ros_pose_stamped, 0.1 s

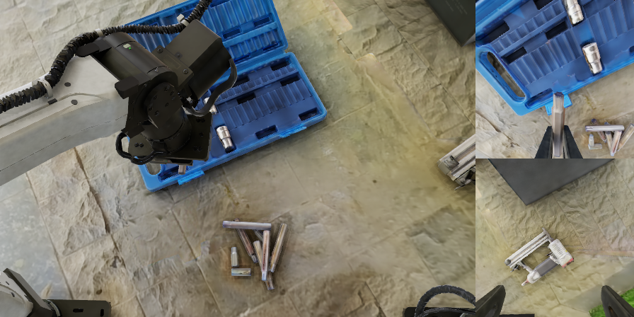R 277 -481 322, 49 -2 -87, -3 -100 1, 94. L 238 106 99, 7 -4 -100, -7 -100 3, 10. Camera -1 -2 716, 35 4 -94, 2 -100 -4
right_pose: {position: {x: 0.2774, y: -0.4815, z: 0.3223}, orientation: {x: 0.968, y: -0.011, z: 0.251, w: 0.007}}
right_gripper: {position: 0.0940}
left_pose: {position: {x: 0.2378, y: 0.1058, z: 0.0989}, orientation: {x: 0.999, y: -0.034, z: 0.038, w: 0.017}}
left_gripper: {position: 0.0101}

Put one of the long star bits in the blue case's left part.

right_pose: {position: {x: 0.2774, y: -0.4814, z: 0.3224}, orientation: {x: 0.968, y: -0.011, z: 0.251, w: 0.007}}
left_pose: {position: {x: 0.2730, y: 0.1417, z: 0.0790}, orientation: {x: 0.979, y: 0.204, z: 0.000, w: 0.001}}
left_gripper: {position: 0.0000}
